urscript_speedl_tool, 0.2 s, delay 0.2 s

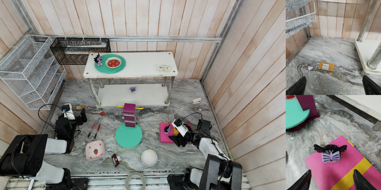R 191 808 373, -62 60 51, 64 1 77, 71. L -395 756 484, -14 21 97, 99 -5 15, 93. Camera 882, 1 78 63, 100 -1 0

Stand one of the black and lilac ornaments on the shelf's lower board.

speedl(in_tool([0.000, 0.000, 0.000, 0.00, -0.01, -0.01]), a=5) # right
rq_move(63) # right
speedl(in_tool([0.000, 0.000, 0.000, 0.00, 0.00, 0.00]), a=5) # left
rq_move(0) # left
